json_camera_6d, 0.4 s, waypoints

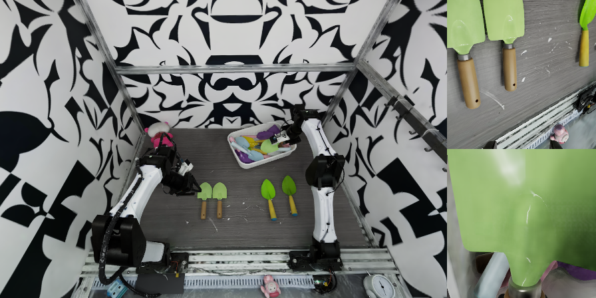R 323 -42 1011, -14 38 91, -33 -89 32, 22. L -115 173 778, 62 49 61, 78 -39 -48, 38. Camera 884, 0 -63 -78
{"right": {"position": [0.323, -0.042, 1.011], "rotation": [-0.934, 0.252, -0.252, -0.326, -0.891, 0.315], "gripper": 0.022}, "left": {"position": [-0.115, 0.173, 0.778], "rotation": [-0.005, -0.778, 0.628, 0.784, -0.393, -0.481], "gripper": 0.038}}

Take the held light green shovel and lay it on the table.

{"right": {"position": [0.323, -0.064, 0.994], "rotation": [-0.935, 0.266, -0.235, -0.323, -0.913, 0.249], "gripper": 0.000}, "left": {"position": [-0.115, 0.169, 0.777], "rotation": [-0.005, -0.774, 0.633, 0.772, -0.406, -0.490], "gripper": 0.038}}
